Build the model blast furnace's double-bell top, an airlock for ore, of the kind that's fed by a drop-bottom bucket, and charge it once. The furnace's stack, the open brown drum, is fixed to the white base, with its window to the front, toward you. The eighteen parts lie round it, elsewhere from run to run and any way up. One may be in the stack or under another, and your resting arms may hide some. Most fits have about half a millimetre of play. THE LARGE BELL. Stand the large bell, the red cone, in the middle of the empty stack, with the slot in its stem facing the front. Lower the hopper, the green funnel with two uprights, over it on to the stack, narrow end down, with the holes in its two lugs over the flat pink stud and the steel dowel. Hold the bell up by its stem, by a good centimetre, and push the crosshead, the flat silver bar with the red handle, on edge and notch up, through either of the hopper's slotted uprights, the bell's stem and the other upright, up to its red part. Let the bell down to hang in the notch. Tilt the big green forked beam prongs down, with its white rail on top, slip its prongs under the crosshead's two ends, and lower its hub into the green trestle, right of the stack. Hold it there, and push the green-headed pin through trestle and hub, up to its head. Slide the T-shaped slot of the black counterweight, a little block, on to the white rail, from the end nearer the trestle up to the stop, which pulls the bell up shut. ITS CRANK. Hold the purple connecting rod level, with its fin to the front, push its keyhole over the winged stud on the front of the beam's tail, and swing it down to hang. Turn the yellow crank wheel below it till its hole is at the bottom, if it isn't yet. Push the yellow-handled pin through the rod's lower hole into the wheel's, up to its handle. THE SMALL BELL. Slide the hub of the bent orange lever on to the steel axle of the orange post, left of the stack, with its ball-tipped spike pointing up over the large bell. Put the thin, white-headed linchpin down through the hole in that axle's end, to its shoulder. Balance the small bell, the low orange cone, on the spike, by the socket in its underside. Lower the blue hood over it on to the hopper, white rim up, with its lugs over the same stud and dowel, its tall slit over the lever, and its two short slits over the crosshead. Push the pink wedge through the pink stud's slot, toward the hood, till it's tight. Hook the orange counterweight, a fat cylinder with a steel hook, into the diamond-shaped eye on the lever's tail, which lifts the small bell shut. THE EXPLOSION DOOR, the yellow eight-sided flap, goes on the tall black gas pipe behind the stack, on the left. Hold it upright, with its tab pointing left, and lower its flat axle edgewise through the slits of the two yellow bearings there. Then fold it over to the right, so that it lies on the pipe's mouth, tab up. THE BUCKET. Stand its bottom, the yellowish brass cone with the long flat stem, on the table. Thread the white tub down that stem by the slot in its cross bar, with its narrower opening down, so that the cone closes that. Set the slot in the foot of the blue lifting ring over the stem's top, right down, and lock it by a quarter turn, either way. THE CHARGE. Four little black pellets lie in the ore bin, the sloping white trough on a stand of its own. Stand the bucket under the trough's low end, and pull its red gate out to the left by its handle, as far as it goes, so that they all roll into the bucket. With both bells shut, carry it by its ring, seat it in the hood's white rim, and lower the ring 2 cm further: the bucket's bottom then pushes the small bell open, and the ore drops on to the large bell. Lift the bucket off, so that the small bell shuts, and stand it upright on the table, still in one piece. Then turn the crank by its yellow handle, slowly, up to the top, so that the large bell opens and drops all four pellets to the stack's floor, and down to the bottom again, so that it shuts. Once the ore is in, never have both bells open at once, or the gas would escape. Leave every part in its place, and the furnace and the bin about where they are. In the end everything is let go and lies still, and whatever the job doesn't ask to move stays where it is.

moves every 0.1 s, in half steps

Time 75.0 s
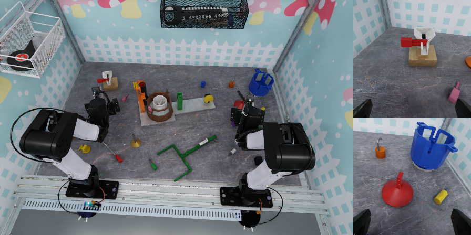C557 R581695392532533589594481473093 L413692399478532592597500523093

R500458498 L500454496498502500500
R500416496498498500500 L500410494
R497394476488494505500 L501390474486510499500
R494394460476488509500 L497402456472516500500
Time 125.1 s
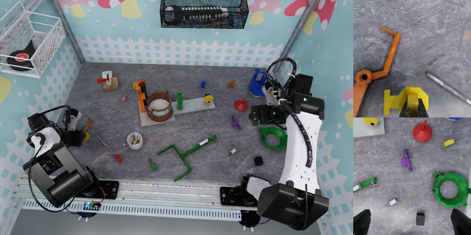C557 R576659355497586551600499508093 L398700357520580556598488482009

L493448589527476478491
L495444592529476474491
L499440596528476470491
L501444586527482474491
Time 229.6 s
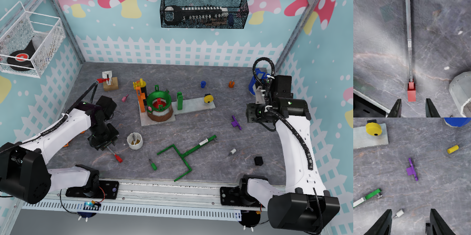C557 R570661359500583555600498502044 L432698338503600500571497570028

R512486471492486502500 L497518488494498502500
R510490473492488502500 L495516486492498504500
R507492476492488504500 L495514484492498504500
R503492478492490504500 L493512484492500504500
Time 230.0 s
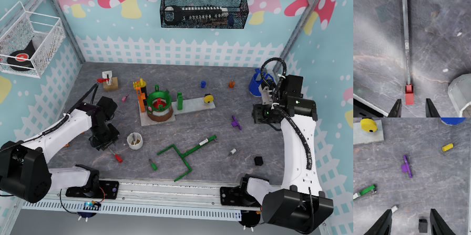C557 R574660358500584554600497504044 L432699339504600501571497570028

R499492480492490504500 L493510482492500504500
R497492480492492504500 L493508482492500504500
R499492480492492504500 L493508480492500504500
R499492480494494504500 L491508480492500504500
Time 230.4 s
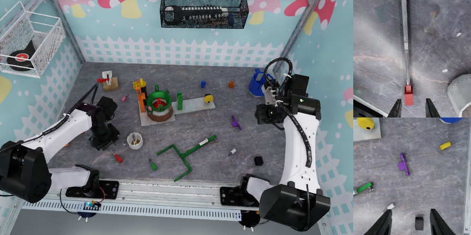C557 R577660357500585553600497505044 L433699339504600501571497570028

R497492482494494504500 L491508480490500505500
R491492482494494506500 L493508482492500504500
R487492485494494506500 L493508482492500504500
R483492485496494506500 L493506482492500504500
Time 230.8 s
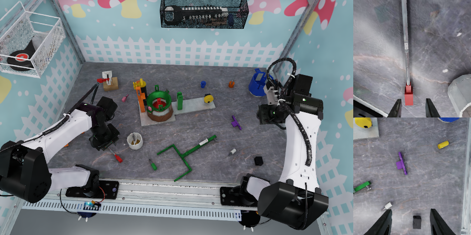C557 R578660356500585552600497505044 L433699339504600501571496570028

R483492485496494506500 L491508480492500504500
R483494485496494506500 L491506480492500504500
R483492485496496506500 L491508480490500505500
R483494485496496506500 L493506482492500504500
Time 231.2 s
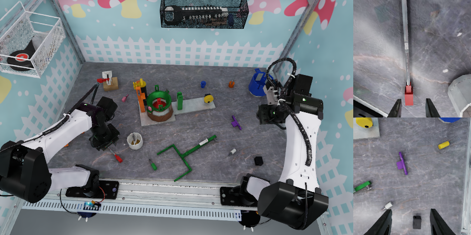C557 R578660356500585552600497506044 L433699339504600501571497570028

R485492485496496506500 L493506482492500504500
R485492485496496506500 L491506482492500504500
R485494485496496506500 L491506482492500504500
R483494485496496506500 L491506482492500504500
R483494485496496506500 L493506482492500504500
R483494485496496506500 L493506482492500504500
R483494485496496506500 L493506482492500504500
R483494485496496506500 L491506482492500504500
R485492487496496504500 L493506482492500504500
R489492491 L493506484492500504500
